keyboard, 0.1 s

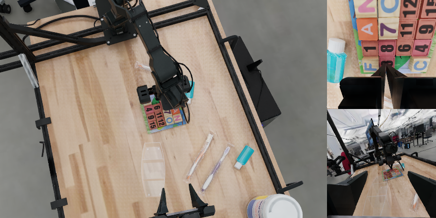R 41 971 51, -18 1 98, 95 28 17, 80. L 0 1137 404, -1 100 2, -96 -1 -26, 0. Camera 1156, 0 96 30, 100 0 0

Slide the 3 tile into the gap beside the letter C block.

L> a2 s1
